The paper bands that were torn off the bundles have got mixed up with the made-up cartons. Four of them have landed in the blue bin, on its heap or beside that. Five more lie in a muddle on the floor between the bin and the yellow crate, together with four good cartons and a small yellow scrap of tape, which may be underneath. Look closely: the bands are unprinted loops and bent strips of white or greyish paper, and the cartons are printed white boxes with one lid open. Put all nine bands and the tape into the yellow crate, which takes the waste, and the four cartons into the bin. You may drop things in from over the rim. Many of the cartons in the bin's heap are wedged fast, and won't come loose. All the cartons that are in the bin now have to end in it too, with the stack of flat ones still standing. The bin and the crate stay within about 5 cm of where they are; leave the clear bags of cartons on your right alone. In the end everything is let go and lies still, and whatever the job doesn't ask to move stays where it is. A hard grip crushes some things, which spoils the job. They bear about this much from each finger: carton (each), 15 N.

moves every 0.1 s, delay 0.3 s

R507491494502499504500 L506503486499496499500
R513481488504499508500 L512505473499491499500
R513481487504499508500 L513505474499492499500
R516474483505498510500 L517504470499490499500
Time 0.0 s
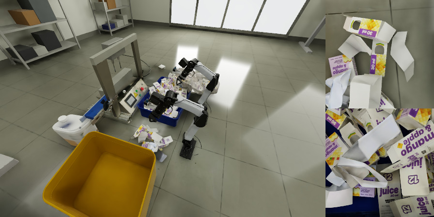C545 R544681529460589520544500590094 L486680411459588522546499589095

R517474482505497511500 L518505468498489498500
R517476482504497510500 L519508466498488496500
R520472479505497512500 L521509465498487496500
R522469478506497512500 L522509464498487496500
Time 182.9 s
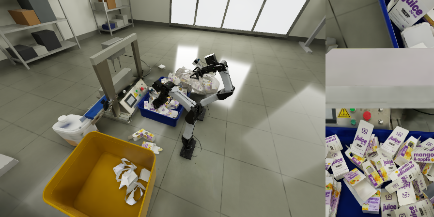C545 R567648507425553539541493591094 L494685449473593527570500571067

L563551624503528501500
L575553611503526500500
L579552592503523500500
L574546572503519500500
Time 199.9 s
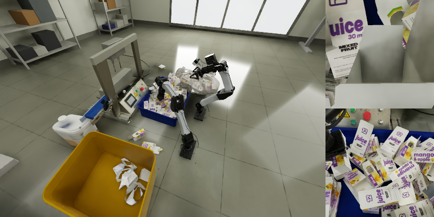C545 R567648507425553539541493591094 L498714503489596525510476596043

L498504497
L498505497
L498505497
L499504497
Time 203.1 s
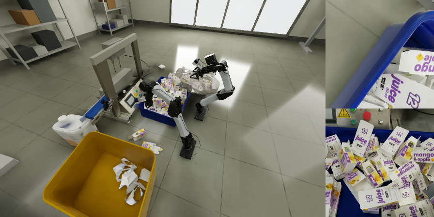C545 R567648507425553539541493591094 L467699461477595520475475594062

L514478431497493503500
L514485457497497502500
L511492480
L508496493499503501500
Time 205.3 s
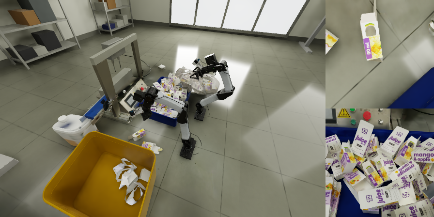C545 R567648507425553539541493591094 L465685416469594510456476586062

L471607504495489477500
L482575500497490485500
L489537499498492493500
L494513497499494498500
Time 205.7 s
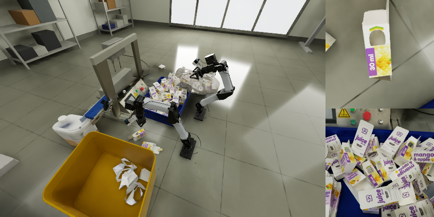C545 R567648507425553539541493591094 L455713419492600503448493585062

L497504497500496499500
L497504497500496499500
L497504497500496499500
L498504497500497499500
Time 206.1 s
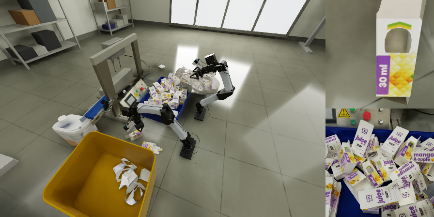C545 R567648507425553539541493591094 L452727420501600501444500583062

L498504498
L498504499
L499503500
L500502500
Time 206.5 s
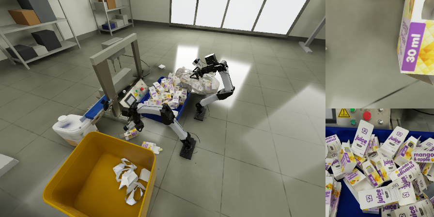C545 R567648507425553539541493591094 L452727419500600501443500582062

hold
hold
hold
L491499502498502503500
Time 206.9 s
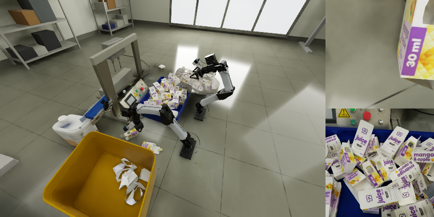C545 R567648507425553539541493591094 L451727419501600501442500581062

L470498505493506509500
L452497508489509515500
L453498507488509515500
L473500505490508509500
L489500501493506505500
L496498498495504502500
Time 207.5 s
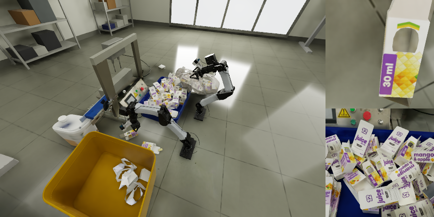C545 R567648507425553539541493591094 L441727421491600497444497583062

L498498499496503502500
L498498499497503502500
L499500500497503501500
L499500500498503501500
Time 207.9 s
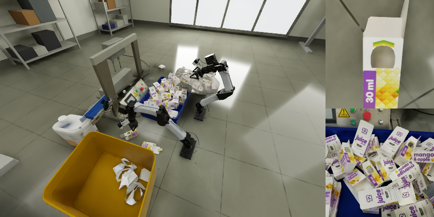C545 R567648507425553539541493591094 L437727423486599493447498585062

hold
hold
hold
hold
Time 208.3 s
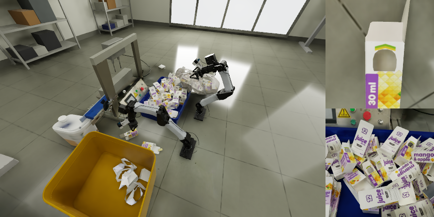C545 R567648507425553539541493591094 L436727422485598491449500586062

L501498501
L501498501
L501497500
L500496501
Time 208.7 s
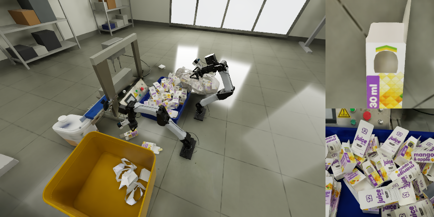C545 R567648507425553539541493591094 L436727421485598490449501586062

L500496501
L498511501
L496524501500501501500
L495531501
L492520502
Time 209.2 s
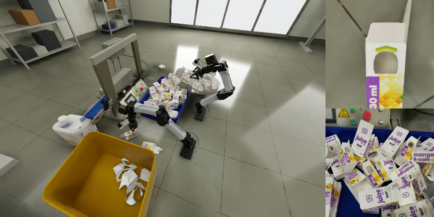C545 R567648507425553539541493591094 L436728421485598490450501586062

L488513502501501504500
L488512501501501504500
L492516499
L495518498
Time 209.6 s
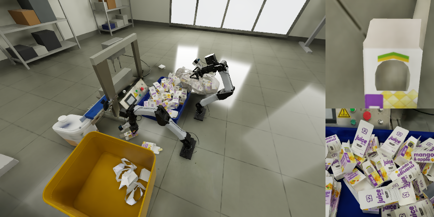C545 R567648507425553539541493591094 L437737421487599490450502587062

L495515499
L495514499
L495514499
L497516498
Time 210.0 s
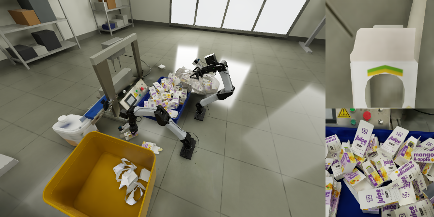C545 R567648507425553539541493591094 L435741422485598490451501587062

L497516498
L498516497
L498513498500500499495
L499513497500500498495
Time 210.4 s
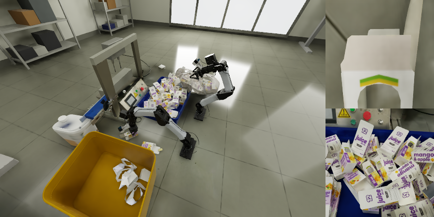C545 R567648507425553539541493591094 L434743422483598491451500587062

L500512497500500498495
L500511497500499498495
L500511497500499498495
L501511497500499497495
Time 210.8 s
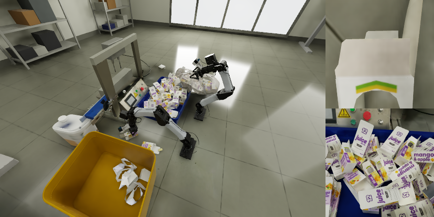C545 R567648507425553539541493591094 L434743422483598491452499588057

L501511497500499497495
L501510497500499497495
L501507499500500498495
L500501501500500500495
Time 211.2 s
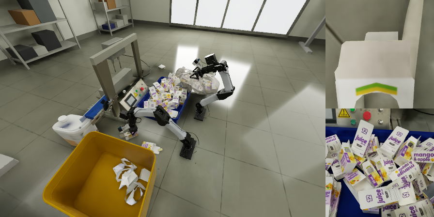C545 R567648507425553539541493591094 L433744422483598491452499588050

L499498502501500501495
L499498502501500501495
L499498502500500501495
L500498502
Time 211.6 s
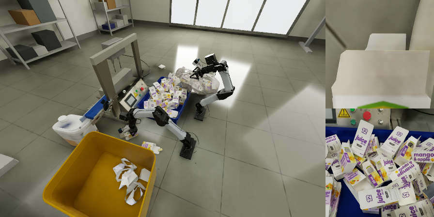C545 R567648507425553539541493591094 L434747421485598490451501587045

L500498501500500500509
L500498501
L500498501
L499498502
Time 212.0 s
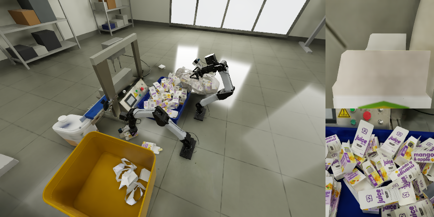C545 R567648507425553539541493591094 L434747421485598490451501587043

L499498501
L499498501
L499498500
L499498501
L499498500
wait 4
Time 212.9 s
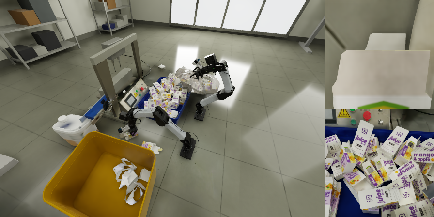C545 R567648507425553539541493591094 L433746421484598491451500587044

L502485501
L503469502500501500500
L508452503500504501500
L515444504500507500500
L527441506500513499500
L533433509501519501500
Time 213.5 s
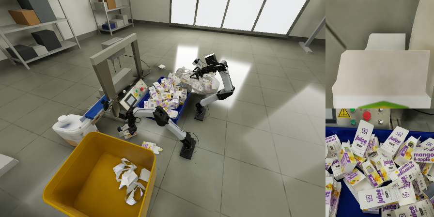C545 R567648507425553539541493591094 L432741422482598491451499587044

L536434511502523503500
L537440511502526505500
L538451511501527504500
L536460511500528503500
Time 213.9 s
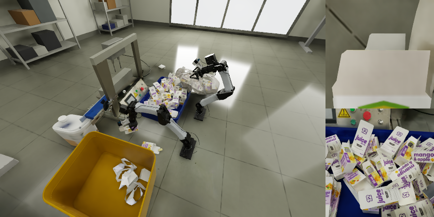C545 R567648507425553539541493591094 L437725424480598494461498592044

L533462512500528503500
L532462512500528504500
L533460511499528505500
L534459511499528505500
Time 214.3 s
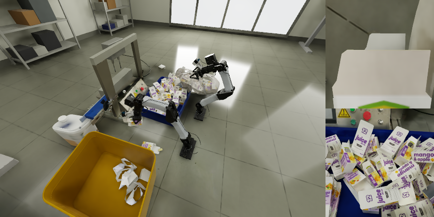C545 R567648507425553539541493591094 L448709427474597501485495599044

L535459511499527506500
L534459511499527506500
L532457511500527507500
L531455511500528508500
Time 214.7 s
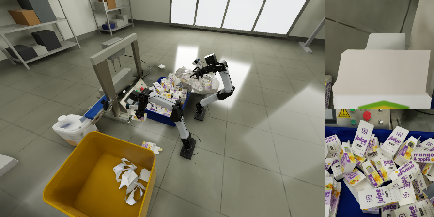C545 R567648507425553539541493591094 L456697430470595507511496599044

L524467507501520506500
L516480504501513504500
L510491501501507502500
L505495502501504501500
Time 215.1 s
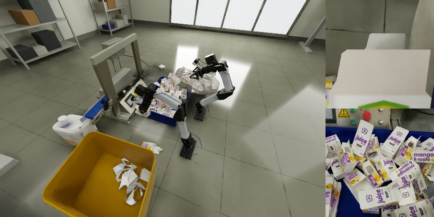C545 R567648507425553539541493591094 L465685433467593514535499593044

L504496502501503501500
L504495501501503501500
L503495501
L502495501
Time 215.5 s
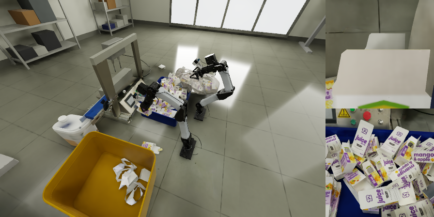C545 R567648507425553539541493591094 L467683434466593516542500591044

L502496500
L501498500
hold
hold
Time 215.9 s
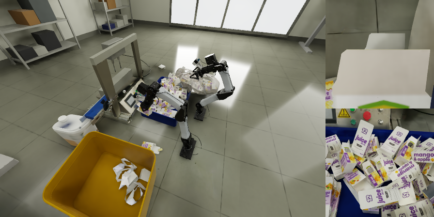C545 R567648507425553539541493591094 L468682434466593517544499590044

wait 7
L501503506
L506507522502500498500
L515514544504500497500
L526520566507500495500
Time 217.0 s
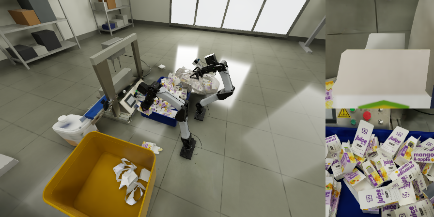C545 R567648507425553539541493591094 L468681434466592518544499590044

L539527583509499493500
L553529591510497492500
L566532593510495490500
L578534587510494489500
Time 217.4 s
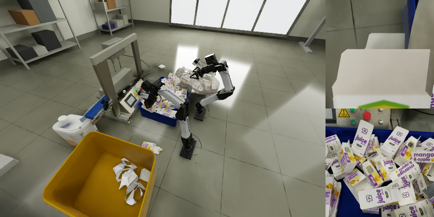C545 R567648507425553539541493591094 L474685445471593521549496587044

L583535577508492488500
L584535564507491488500
L576530550505491489500
L561527536504490491500
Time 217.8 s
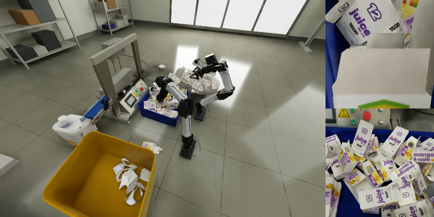C545 R567648507425553539541493591094 L504697477484595529554484583044

L538520523502491493500
L514514513501491496500
L500509508500492498500
L496509505499494499500
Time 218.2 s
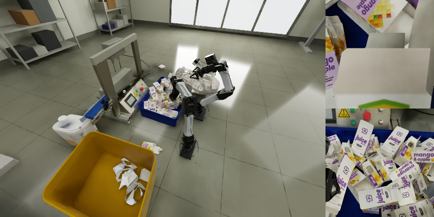C545 R567648507425553539541493591094 L532705491494594532552475582044

L496510503499496499500
L497510503498497500500
L497510503498497500500
L497508502
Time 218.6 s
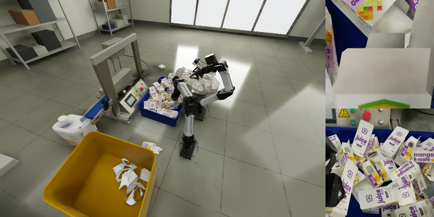C545 R567648507425553539541493591094 L535705493495594534548472583044

L497505501
L497502500
L498500499
L498500499
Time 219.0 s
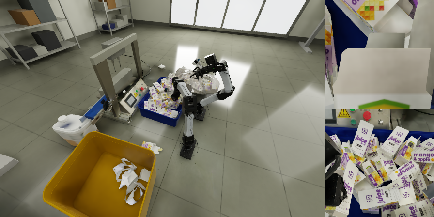C545 R567648507425553539541493591094 L535708494495594533546473585044

hold
hold
hold
hold
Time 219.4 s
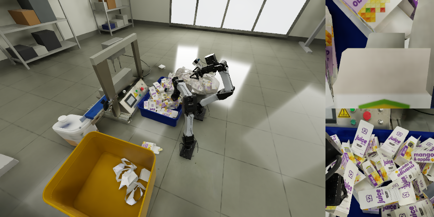C545 R567648507425553539541493591094 L534708494494594533545473585044

L500501499500501500520
L500501499500501500520
L500500500500501500511
hold
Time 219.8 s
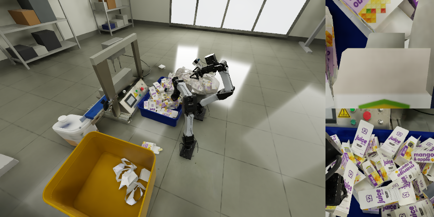C545 R567648507425553539541493591094 L534708494494594532545474585048

L500498501
L500498501
L500498501
L500498501
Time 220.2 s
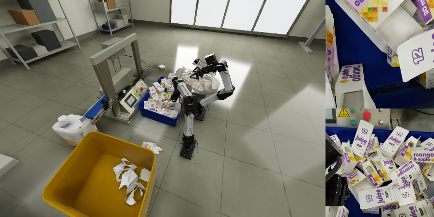C545 R567648507425553539541493591094 L534708493494595532545474585063

L500498501
L500498501
L500498501
L500498501
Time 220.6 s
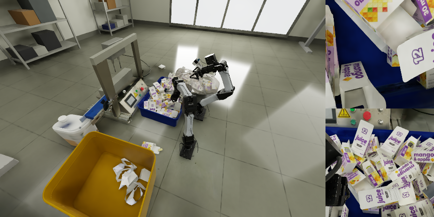C545 R567648507425553539541493591094 L534708493494595532545474585063

L500498501
hold
L500498501
hold
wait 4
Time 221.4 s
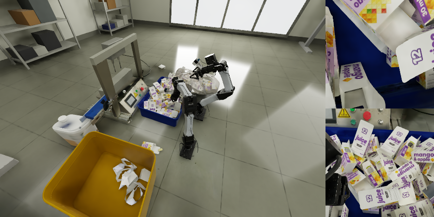C545 R567648507425553539541493591094 L534708494494594532546474585063

L497499498
L487497491500498500500
L473493481499496501500
L458488468499494503500
L448483452498493504500
L443479436498493505500
L443479422496493506500
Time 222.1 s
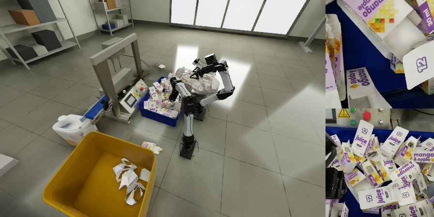C545 R567648507425553539541493591094 L528708492493594532543474587063

L447482411494493506500
L455484404493493505500
L464487397491492505500
L476489394490492504500
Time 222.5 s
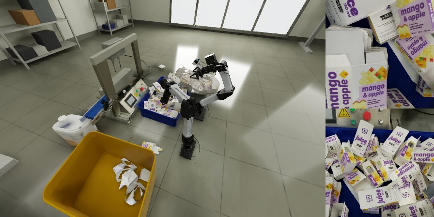C545 R567648507425553539541493591094 L505700474483593531532475591063

L490491394490493503500
L502493398489493502500
L514496405489494501500
L523498414490495500500
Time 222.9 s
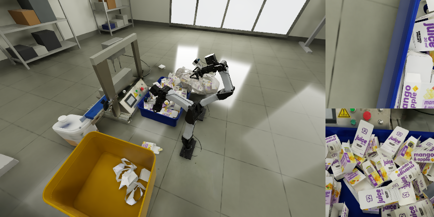C545 R567648507425553539541493591094 L488694441471593523518481597063

L529501424490495499500
L532503437491496498500
L533505450492497497500
L530506462493498496500
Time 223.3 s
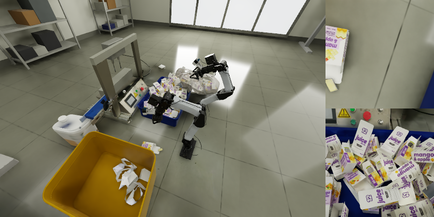C545 R567648507425553539541493591094 L487690409464593511505490599063

L526507473495499496500
L520507484496501496500
L514508492498502496500
L510507498499502496500
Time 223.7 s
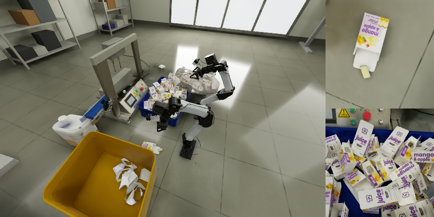C545 R567648507425553539541493591094 L495689392462592502497496600063

L507507500499501497500
L507507501500501497500
L506507501
L506507501
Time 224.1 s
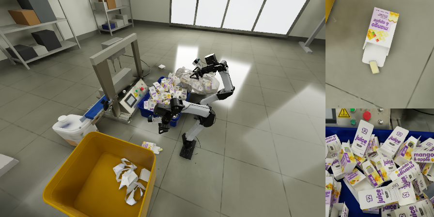C545 R567648507425553539541493591094 L497689389463593500497499600063

L505505501
L504502500
L502501500
hold
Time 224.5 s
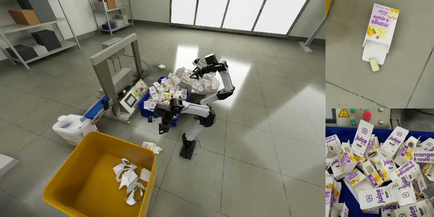C545 R567648507425553539541493591094 L498690389465594500498499600063

hold
hold
hold
L497506500500498498500
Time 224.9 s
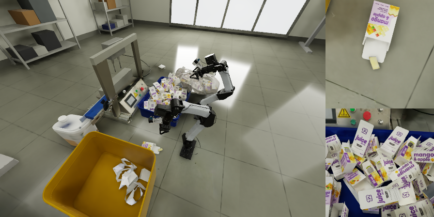C545 R567648507425553539541493591094 L499690389465594500498499600063

L491523498501495495500
L485547496503491489500
L480571495504486485500
L481585493504482484500
L488589493503480485500
L495582493502480488500
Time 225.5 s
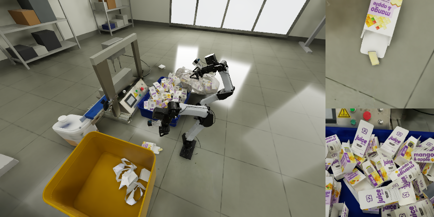C545 R567648507425553539541493591094 L499700388475597500495498600063

L499568494501482492500
L498545496500486497500
L493522497499490501500
L490506498499493503500
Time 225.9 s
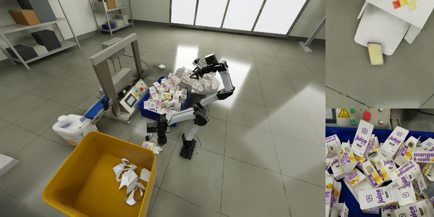C545 R567648507425553539541493591094 L500730387499600501478499598063

L492501498499495502500
L496501498499497500500
L498501498
L498501499
